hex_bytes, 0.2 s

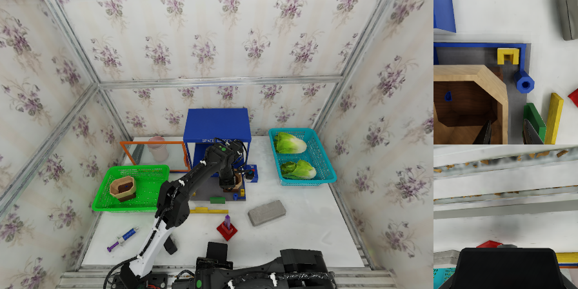R -26 790 121, 6 86 51, -99 0 12, 76. L 36 770 418, 16 99 -5, -1 -5 -100, 33. Camera 860, -2 75 66, 100 3 0

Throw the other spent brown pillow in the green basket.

8008008008008008004F97F37FA8667FA8017FCA64
